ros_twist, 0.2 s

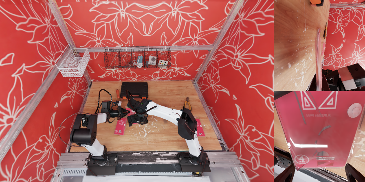R 206 79 108, -11 26 -96, 25 -93 -28, 91. L 306 137 109, 25 -92 -30, 10 -28 95, 8. Camera -131 61 897, 64 1 -77, -1 -100 -2

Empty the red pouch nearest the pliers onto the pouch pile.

right_twist: {linear: {x: -0.005, y: -0.006, z: 0.004}, angular: {x: 0.00, y: 0.00, z: 0.00}}
right_gripper: {position: 0.086}
left_twist: {linear: {x: 0.000, y: 0.000, z: 0.000}, angular: {x: 0.00, y: 0.00, z: 0.00}}
left_gripper: {position: 0.000}
